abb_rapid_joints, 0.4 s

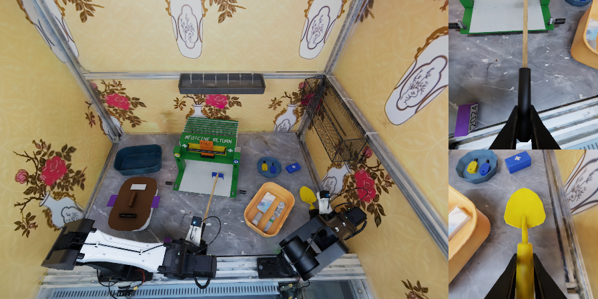R joints -63 73 32 -28 -36 -52, 199 -474 59, 65 2 -76, -4 -100 -6, 23. L joints -95 85 54 -49 -39 -78, 82 24 105, 62 -17 -77, -25 -97 2, 18. Camera -130 -64 895, 64 -2 -77, -2 -100 1
T_ROB_R: MoveAbsJ [-62.7,73.5,31.9,-28.1,-36.3,-52.1], vmax, fine, tool0;
T_ROB_R: g_MoveTo 23.1;
T_ROB_L: MoveAbsJ [-95.0,85.3,53.5,-48.9,-39.0,-77.8], vmax, fine, tool0;
T_ROB_L: g_MoveTo 17.9;

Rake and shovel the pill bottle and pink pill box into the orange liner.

T_ROB_R: MoveAbsJ [-62.8,72.6,33.1,-28.5,-36.6,-52.8], vmax, fine, tool0;
T_ROB_R: g_MoveTo 0.0;
T_ROB_L: MoveAbsJ [-79.2,92.2,60.2,-42.1,-32.1,-62.7], vmax, fine, tool0;
T_ROB_L: g_MoveTo 0.0;
